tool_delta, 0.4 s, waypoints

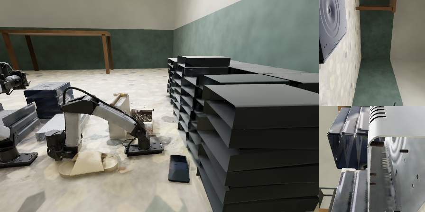R -566 462 764, -46 0 89, 3 100 1, 19. L -775 171 909, -14 1 99, -1 -100 1, 32. Camera 514, 0 36 93, 100 0 0

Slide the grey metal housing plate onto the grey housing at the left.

R497455478500503501501 L500500500500500500501
